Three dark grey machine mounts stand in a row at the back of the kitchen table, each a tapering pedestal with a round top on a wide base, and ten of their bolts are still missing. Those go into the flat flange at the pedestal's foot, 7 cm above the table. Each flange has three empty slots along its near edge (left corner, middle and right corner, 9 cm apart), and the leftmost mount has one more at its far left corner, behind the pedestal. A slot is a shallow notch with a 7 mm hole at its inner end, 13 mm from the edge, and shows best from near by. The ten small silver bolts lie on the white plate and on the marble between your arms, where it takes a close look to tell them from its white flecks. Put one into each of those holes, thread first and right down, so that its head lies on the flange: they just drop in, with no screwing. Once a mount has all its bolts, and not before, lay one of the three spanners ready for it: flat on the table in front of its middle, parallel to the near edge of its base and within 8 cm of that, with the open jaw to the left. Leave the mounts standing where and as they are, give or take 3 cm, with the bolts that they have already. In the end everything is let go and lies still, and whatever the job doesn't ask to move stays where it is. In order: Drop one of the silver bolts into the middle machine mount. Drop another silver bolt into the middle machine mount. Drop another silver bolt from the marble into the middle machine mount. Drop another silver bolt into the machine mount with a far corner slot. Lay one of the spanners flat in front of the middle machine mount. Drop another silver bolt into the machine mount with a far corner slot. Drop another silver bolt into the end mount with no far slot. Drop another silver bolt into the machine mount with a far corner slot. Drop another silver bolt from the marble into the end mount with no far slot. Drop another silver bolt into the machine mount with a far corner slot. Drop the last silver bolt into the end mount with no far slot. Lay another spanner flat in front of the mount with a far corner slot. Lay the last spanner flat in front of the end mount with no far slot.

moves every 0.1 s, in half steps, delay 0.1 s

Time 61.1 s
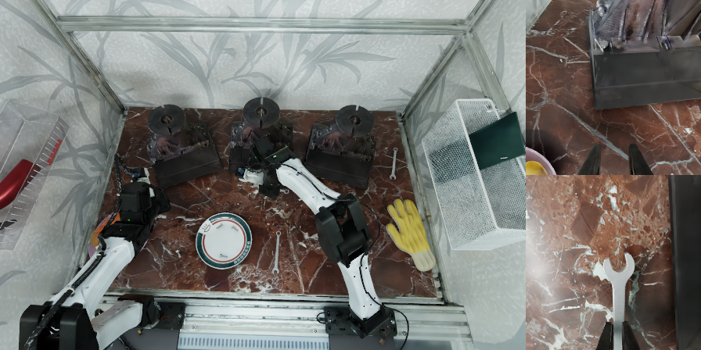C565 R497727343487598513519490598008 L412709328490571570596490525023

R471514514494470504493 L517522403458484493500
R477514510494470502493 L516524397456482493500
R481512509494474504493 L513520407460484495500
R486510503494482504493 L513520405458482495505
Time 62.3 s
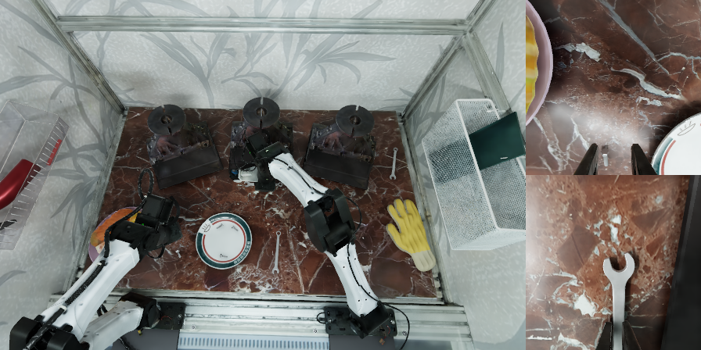C565 R493732347485598509503491600008 L423718299495597525591494541027

R492506493496498504493 L504514448470490496500
R490502493496498504493 L501508456476492498500
R490502493496498504493 L501508462474494498500
R492504493496498504493 L499508466472492498500
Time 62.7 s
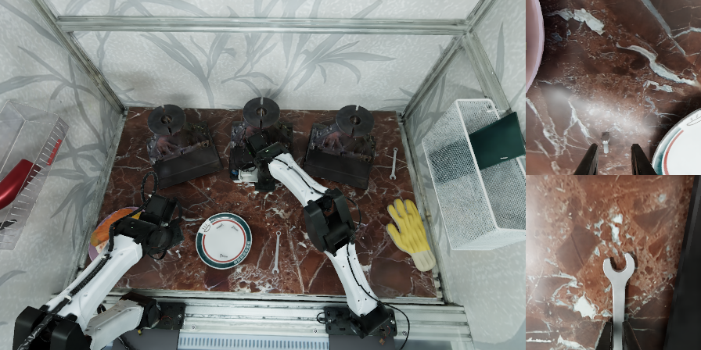C565 R493733347485599509503491600008 L424721296498599517590494544027

R492504495 L499512466468492498500
R494504496 L497512464468492498500
R494504498 L495508463472492500500
R496504498 L494502467478494500500
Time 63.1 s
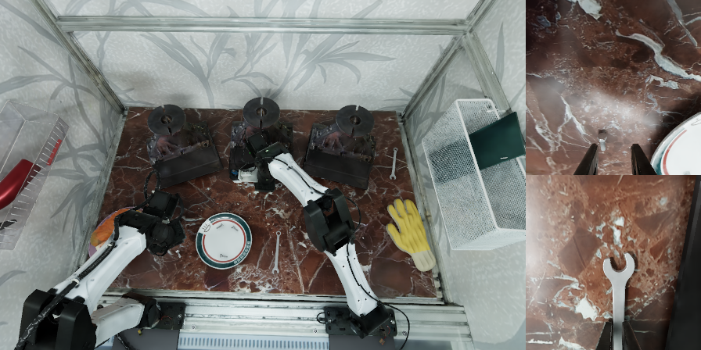C565 R493733347485598508502492600008 L425723295501600507589496546027

R496504498 L492498469484494503500
R498504498 L492496473486494503500
R498504498 L490496473488496505500
R498504498 L490496473488496505500
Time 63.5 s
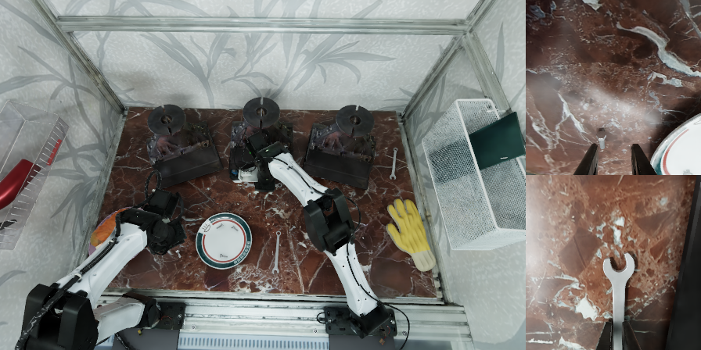C565 R493733346484598508502493600008 L426724294502600505589496546027

R498504498 L490496473488496505500
L490496475490496505500
R498504498 L492496479492496503500
R498504498 L493498485494498504500
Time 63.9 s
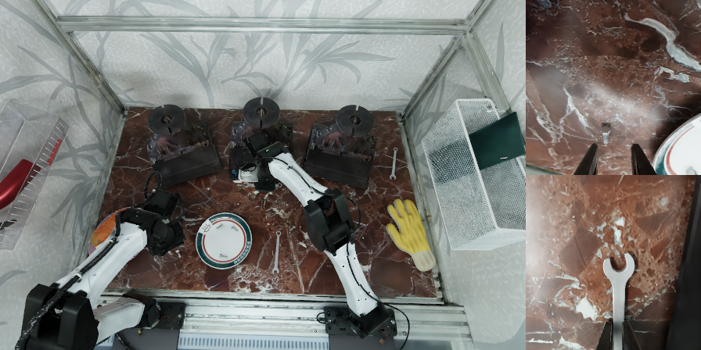C565 R493733346484598508502493600008 L425723292501600501588499548027

L496498494
hold
hold
hold
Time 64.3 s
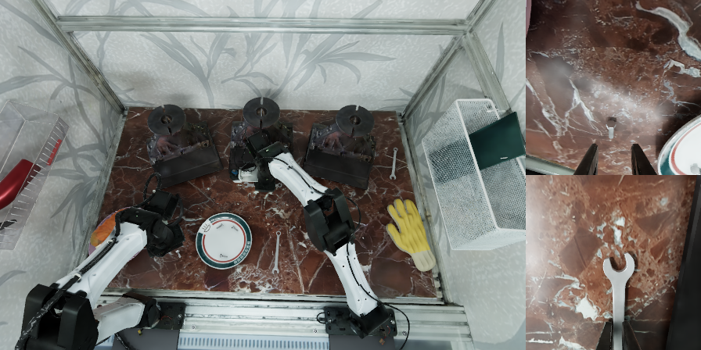C565 R493733346484598507502493600008 L425723291500600499588500548027

hold
R500504500500500500514 L496520498
R498504500500500500513 L496538496
R500504498500500500511 L496546494
